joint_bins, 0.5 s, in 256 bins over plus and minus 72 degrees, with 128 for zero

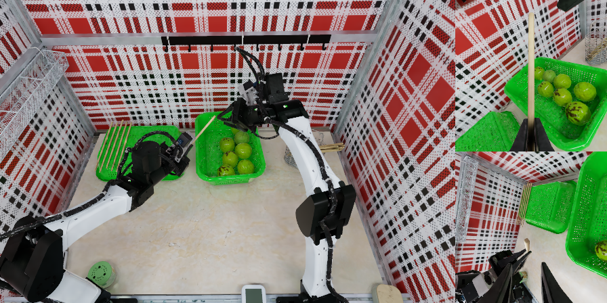R joints 16 115 126 -51 -42 35, 463 -58 350, 36 81 -47, 22 -56 -80, 30. L joints -29 88 59 16 2 24, 425 60 266, 83 -51 -24, -56 -73 -39, 6. Camera -125 -70 903, 64 0 -77, -1 -100 -1

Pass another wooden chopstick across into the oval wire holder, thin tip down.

131 130 128 133 130 130 81 128 128 128 128 127 128 0
